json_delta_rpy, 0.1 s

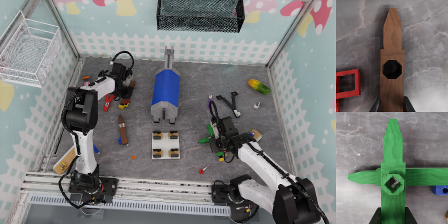R 209 -224 55, 36 10 -93, 31 -95 2, 24. L 470 232 21, 36 -9 -93, -27 -96 -1, 23. Camera -145 -12 944, 49 2 -87, 6 -100 1

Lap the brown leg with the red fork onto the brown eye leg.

{"right": {"grip": 0.00}, "left": {"grip": 0.00}}
